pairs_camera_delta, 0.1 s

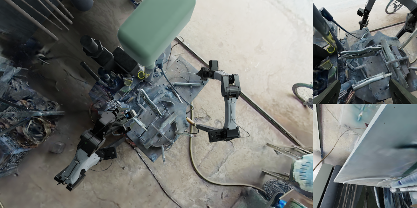R 337 -243 1506, -48 -12 87, -20 98 2, 3. L -131 62 929, 61 -32 72, 51 86 -5, 78. Camera 2073, -1 -5 -100

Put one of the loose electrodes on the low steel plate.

R: position x=+0 y=-2 z=+19 rotation rx=-0.8 ry=+3.9 rz=+0.9 grip=-3 | L: position x=+0 y=+0 z=+0 rotation rx=+0.0 ry=+0.1 rz=+0.0 grip=-1
